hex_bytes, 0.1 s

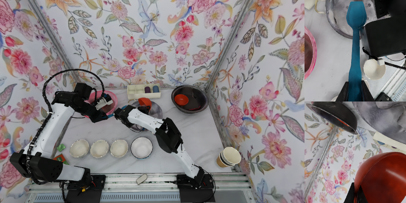R -25 675 510, 58 27 77, -79 44 44, 6. L -264 617 403, 40 89 23, 64 -9 -76, 19. Camera 872, 0 77 64, 100 0 0

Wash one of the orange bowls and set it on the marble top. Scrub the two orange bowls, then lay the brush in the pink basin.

8117DF7EB7E882281FFFF800800800800800800FFF
